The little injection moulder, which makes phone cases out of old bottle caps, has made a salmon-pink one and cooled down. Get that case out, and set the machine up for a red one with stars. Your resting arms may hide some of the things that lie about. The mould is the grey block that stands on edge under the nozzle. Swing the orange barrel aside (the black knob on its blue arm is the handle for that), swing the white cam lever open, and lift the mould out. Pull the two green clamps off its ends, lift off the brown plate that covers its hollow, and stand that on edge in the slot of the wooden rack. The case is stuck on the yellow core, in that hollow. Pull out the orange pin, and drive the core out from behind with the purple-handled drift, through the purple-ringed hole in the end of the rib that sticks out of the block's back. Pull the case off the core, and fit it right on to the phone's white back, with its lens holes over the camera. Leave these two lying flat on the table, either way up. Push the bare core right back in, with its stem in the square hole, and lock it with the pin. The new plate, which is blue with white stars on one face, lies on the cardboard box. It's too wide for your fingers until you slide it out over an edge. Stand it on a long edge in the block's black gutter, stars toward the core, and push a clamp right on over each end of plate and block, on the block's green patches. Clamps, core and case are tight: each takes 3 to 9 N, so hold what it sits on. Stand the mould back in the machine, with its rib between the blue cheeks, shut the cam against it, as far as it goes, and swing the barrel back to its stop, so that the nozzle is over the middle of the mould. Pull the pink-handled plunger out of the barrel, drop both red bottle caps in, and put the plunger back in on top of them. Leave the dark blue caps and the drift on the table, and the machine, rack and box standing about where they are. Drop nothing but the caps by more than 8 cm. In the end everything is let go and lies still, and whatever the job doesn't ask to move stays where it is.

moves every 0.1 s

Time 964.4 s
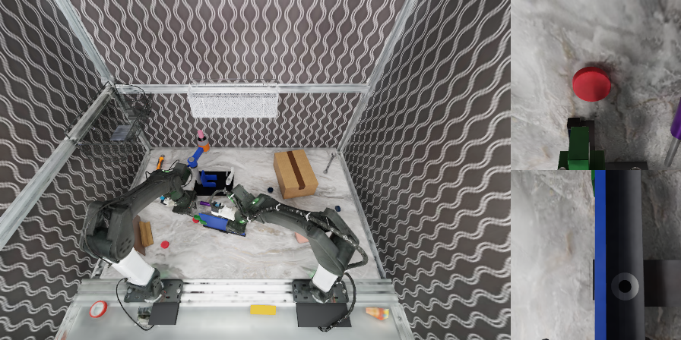C552 R474694333447584505523508597048 L436700350523597500522495597033

R501422513509496515500 L503461485495501498500
R506445512508494515500 L507468481493501498500
R514469511506493514500 L511470479492502498500
R521478513506492515500 L514464483494501497500
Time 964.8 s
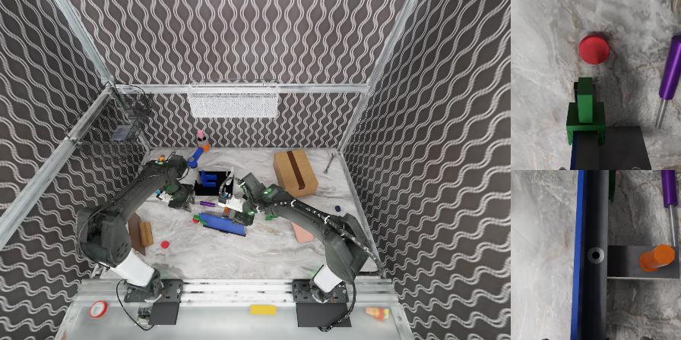C552 R481686336443582504520509598048 L437688348524597499523496597033

R525482515507492515486 L520465485496501496500
R523481514509491517486 L523470484496500495500
R522483514510490517492 L524475484495500495500
R513481512510491516500 L520481487496500495500
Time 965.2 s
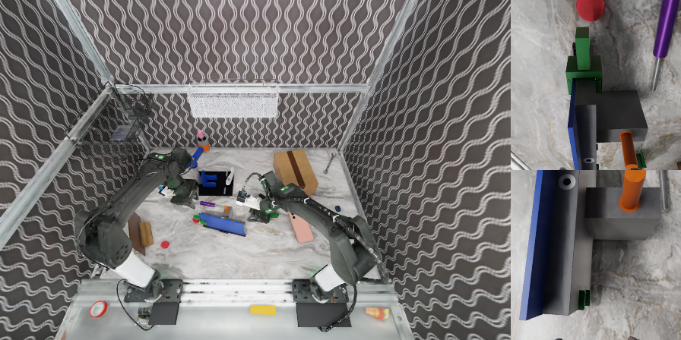C552 R495690339439579501517512598035 L444678347527596498524495597033

R512481514511490516500 L524490486496499495500
R515482515512490516500 L530499484495499494500
R522487517511490515500 L538502483495500493500
R516486515510492513500 L531503487496499494500
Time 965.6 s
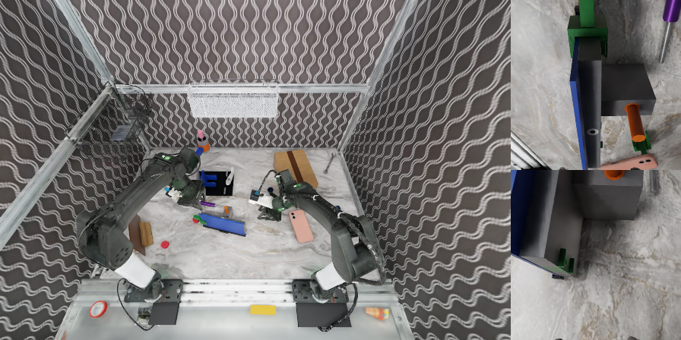C552 R505691341434575500512511599035 L453677343531595496525496597033

R514491514510491513500 L531503488497499494500
R516498514509491513500 L534504488497499494500
R523504515508491513500 L540503486496500493500
R517500515508493511500 L532503489496499494500
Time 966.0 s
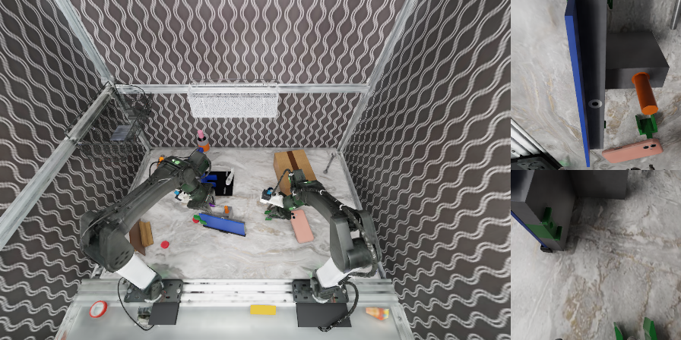C552 R514695344430571497508512599035 L462676340535594495525496597033

R514502513509492511500 L519504494502512494500
R514504514510492511500 L509505497507525495500
R520510517510492512500 L506506498512537495500
R516506517509494510500 L504506497510532496500
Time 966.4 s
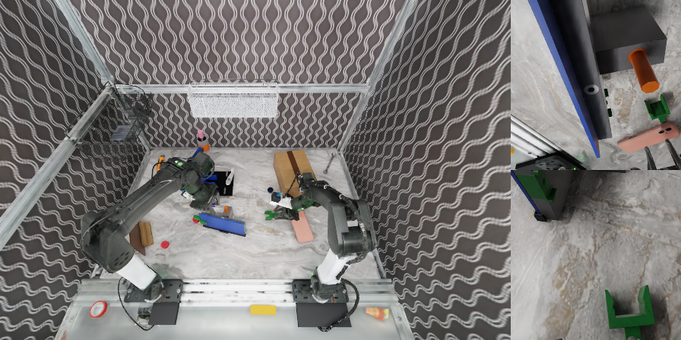C552 R522702345427568493502512599035 L465676339537593495543488590033

R514506518510494510500 L503506497511536496500
R512504521512494509500 L503506497511537496500
R514506523512495509500 L503506496512537496500
R515506522511496508500 L503506496510534496500
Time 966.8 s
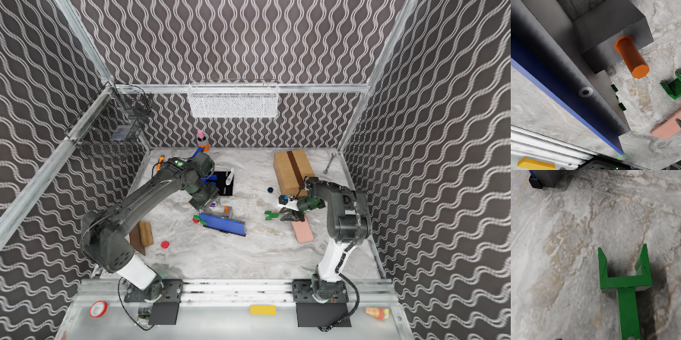C552 R529709346425565491497511599035 L465676339538592494568477570033

R510501520510497508500 L503506496508528497500
R502494518510498507500 L503505497513541496500
R498490516509499506500 L503505497519554495500
R496488515508500505500 L503505497524566494500
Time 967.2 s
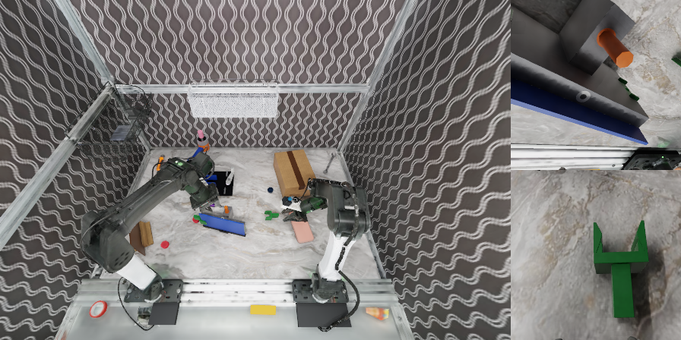C552 R531712347424564490493508599035 L466676339538592493587467536033

R496488515507501505500 L503505497526573494500
R496488515506501505500 L503505497527576493500
R496488515506501505500 L503505497528578493500
R497490513505501504500 L503505497528579493500
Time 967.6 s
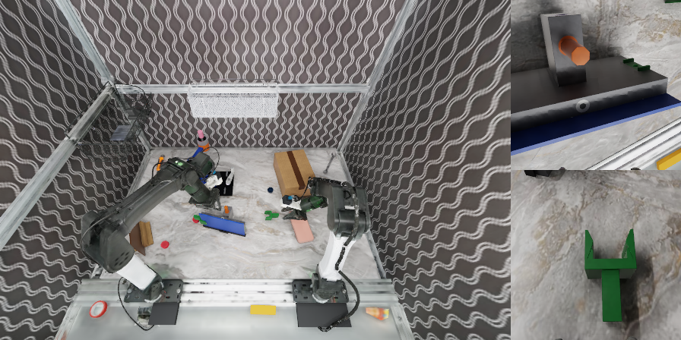C552 R531710349422562492493504600035 L466676338537593491585463463033

R498493508503501503500 L503505497528579493500
R499497504 L503505497529579493500
R500499503 L504505498529579493500
R501499503 L504505498529580493500
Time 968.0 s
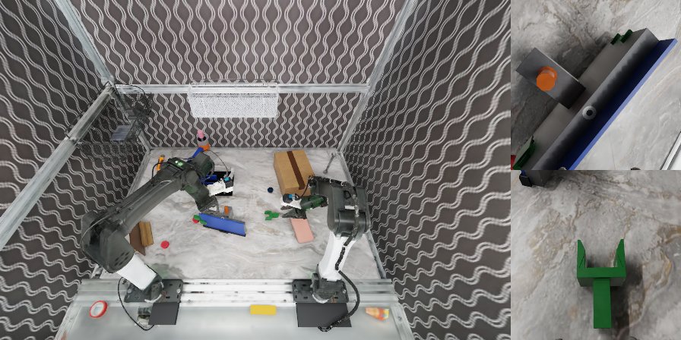C552 R530709350421560493494503600035 L465676338535593490534477409033

R501500503 L504505498529580493500
R501500502 L507510499521558487500
L509513500512537483500
L512515498504521481500
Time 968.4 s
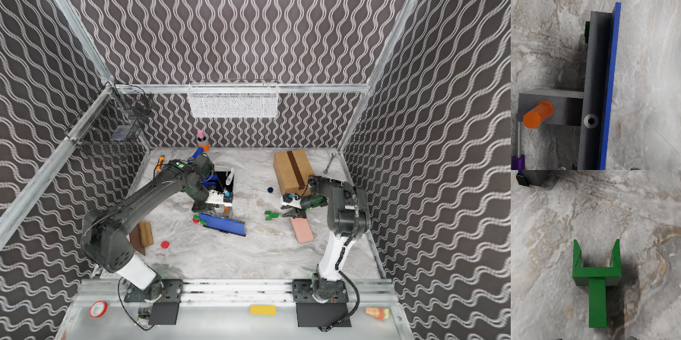C552 R530709351421560494494502600035 L465680337536592487482493402033

L512509501502511481515
L514504501502507481515
L514502500501505481508
L513501499500504482500
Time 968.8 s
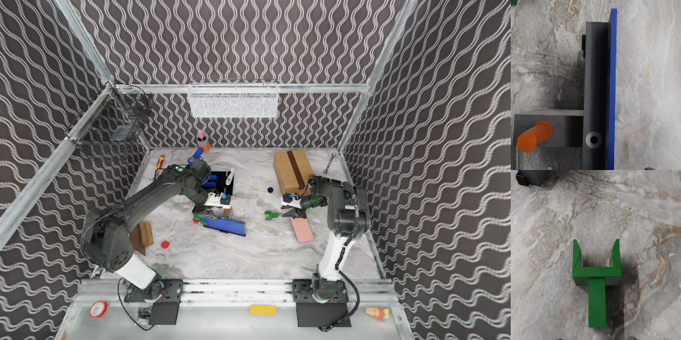C552 R530709351421560494494502600035 L466683337546588484477494403047

L512500499500503483500
L511497499501503486500
L509495499501503489500
L508493500502503491500
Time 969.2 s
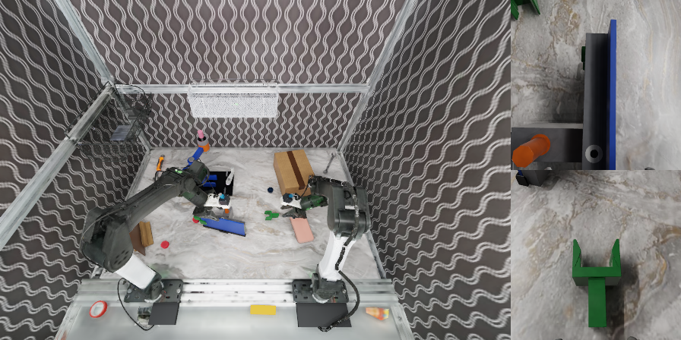C552 R530709351421560494494502600035 L468685336552583482477494403047

L507494499502503493500
L506494499502502493500
L505494499501502494500
L504495499501502495500
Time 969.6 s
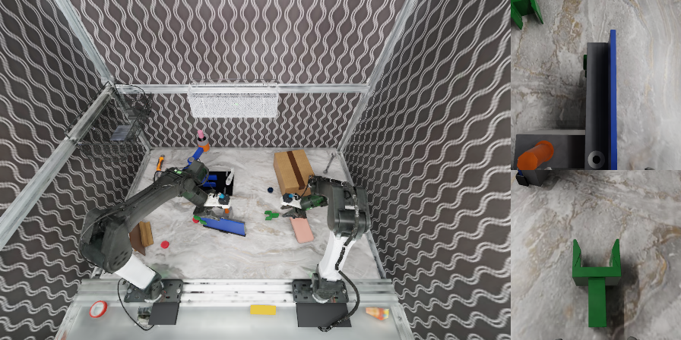C552 R530709351421560494494502600034 L469684337556581483475496403047

L503498499500502497500
hold
hold
hold
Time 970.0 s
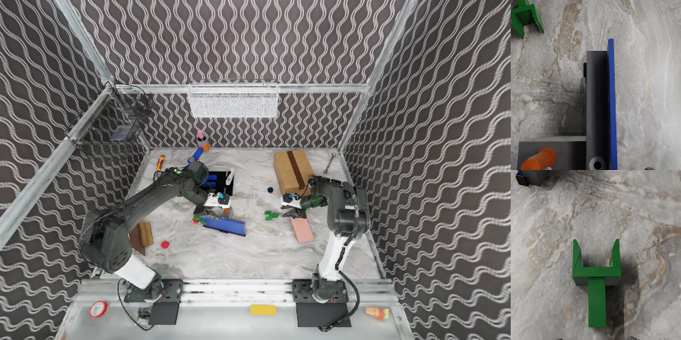C552 R530709351421560494494502600034 L470683336558580482474497404047

hold
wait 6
R491508497 L502514499
R482515495499500500500 L505526497499502501500
R478519494 L503529499500501500500
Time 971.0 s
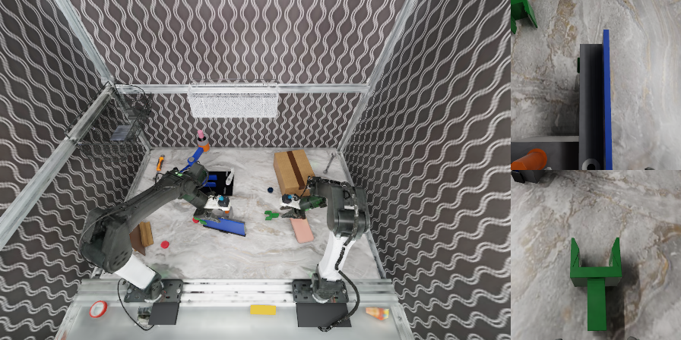C552 R530710351421561495494501600034 L469686335557580481474496404047

R477519495 L503524504502500499500
R484516503500501500500 L503523506
R489515507501501500500 L504524505
R492517504 L504518504
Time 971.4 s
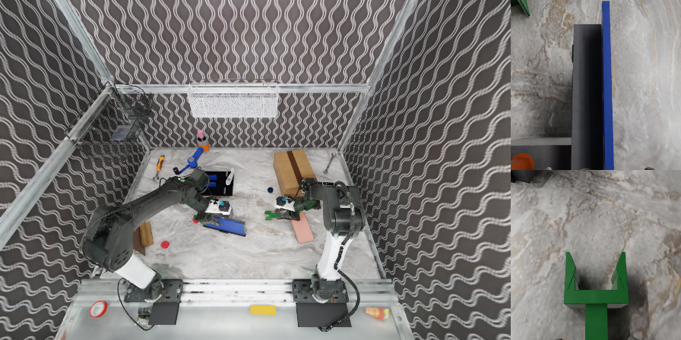C552 R524715351421561495494500600034 L469694335557580482474497404047

R492520500 L504511503
R493516497 L504504504
R494512496 L503503502
R495508496 L503503501
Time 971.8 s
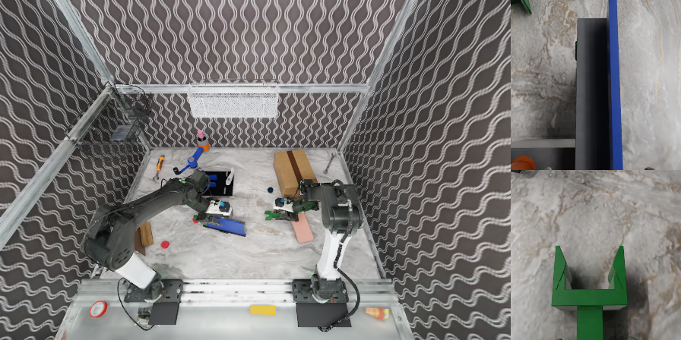C552 R523718352421561496494500600034 L469695336558580483474499404047

R496506496 L502503500
R496506496 L502503500499500501463
R496505496 L501502500499500501463
R497505497 L501501500499500501480
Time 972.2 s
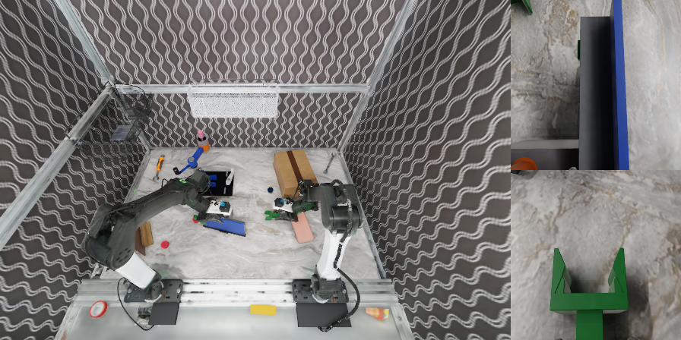C552 R523718352421561496494500600034 L469696336558580483474498404022

R498504497 L500501500499500501490
R500504497 L500501501499500501490
R501504497 L500501501500500500490
R501504498499499499472 L497505500499500502490
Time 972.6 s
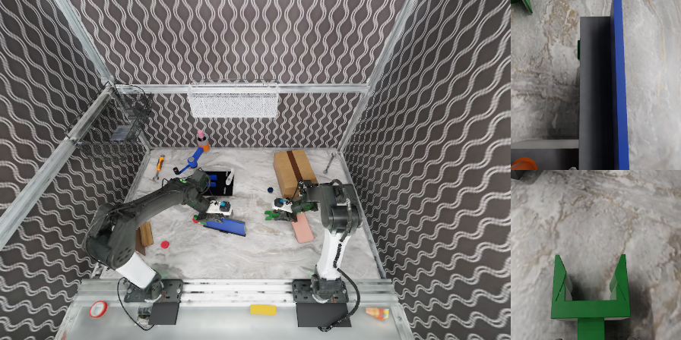C552 R522718351420560495494500600034 L469696336558580483474498404022

R502504498499499498472 L494509498499500505490
R503504500500500498487 L494509498498500505490
R504504501 L495508499499500504490
R504489503502500497500 L495508499499500504490
R503474505503500497500 L495508499499499504490
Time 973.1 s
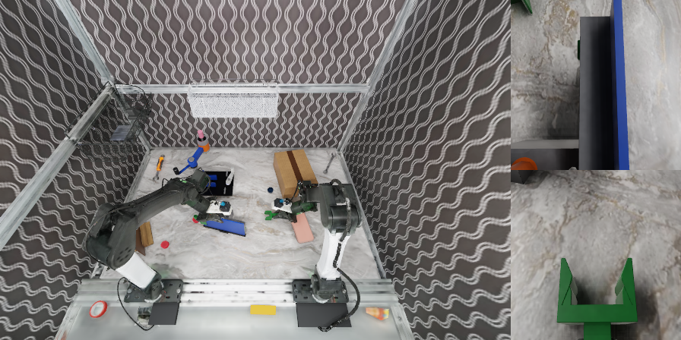C552 R521718350419559494494502600012 L469696336558580482474498404022

R503465507503501498490 L495508499499499504490
R505463501502504500490 L495508499499499504490
R505464497502507503490 L495508499499499504490
R498473483502511505490 L495508499499499504490
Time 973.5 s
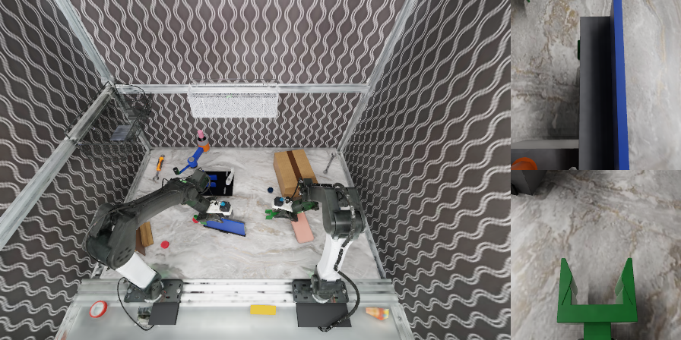C552 R522713350421561495495502600012 L469696336558580482474498404022

R490481472501514507490 L495508499499499504490
R487483478503514508490 L495508499499499504490
R480479488507514509490 L495508499499499504490
R474477493509514510490 L495508499499499504490
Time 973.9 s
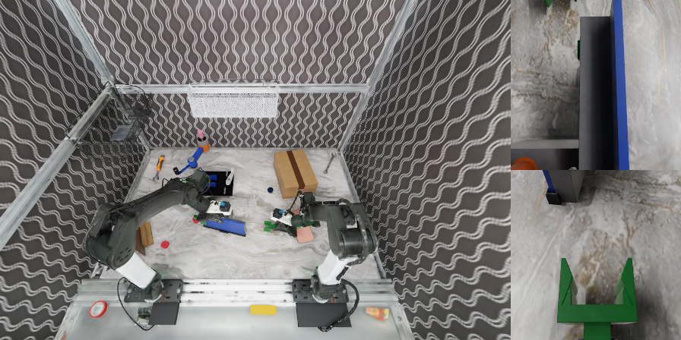C552 R518714334420560502508508599011 L469696336558580482474498404022

R471477491509514511490 L495508499499499504490
R478476502509511509490 L495508499499499504490
R480477511510510508490 L495508499499499504490
R481477514510509507490 L495508499499499504490
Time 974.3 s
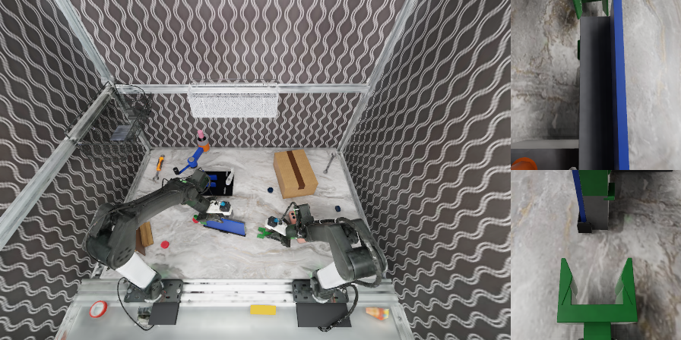C552 R511714327418556509516508598011 L469696336558580482474498404022

R481479508509508506490 L495508499499499504490
R483479508509507506490 L495508499499499504490
R486478513510507506490 L495508499499499504490
R489478515510506506490 L495508499499499504490
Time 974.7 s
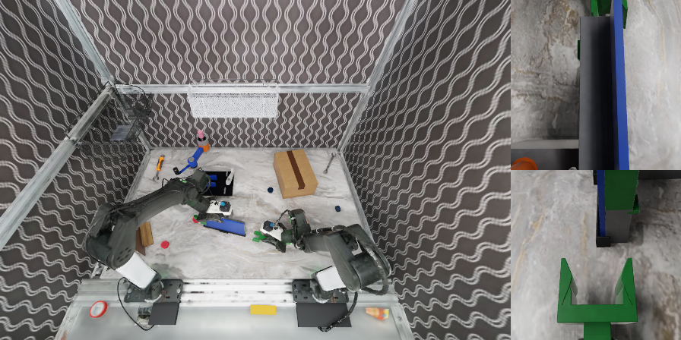C552 R507714323418555512520508598011 L469696336558580482474498404022

R489479517509505506490 L495508499499499504490
R488479518509503506490 L495508499499499504490
R487480518509502505490 L495508499499499504490
R487483516509501505490 L495508499499499504490
